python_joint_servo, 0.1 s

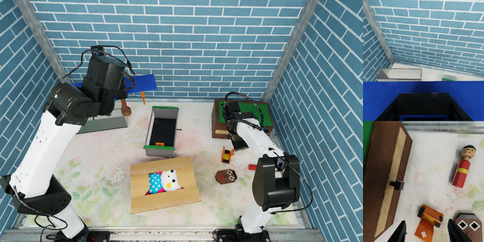R joints 6 96 79 -59 25 87, 358 -336 138, 24 -40 -89, -97 -15 -19, 51. L joints -40 99 138 -73 -48 -26, 364 163 470, 90 20 -39, 21 -98 0, 56. Camera -132 -48 875, 64 -2 -77, -1 -100 2
right.servo_j([0.113, 1.672, 1.372, -1.036, 0.429, 1.520])
right.gripper.move(0.051)
left.servo_j([-0.704, 1.726, 2.412, -1.279, -0.832, -0.461])
left.gripper.move(0.056)

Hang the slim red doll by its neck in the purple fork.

right.servo_j([0.009, 1.708, 1.350, -1.101, 0.367, 1.524])
right.gripper.move(0.052)
left.gripper.move(0.014)
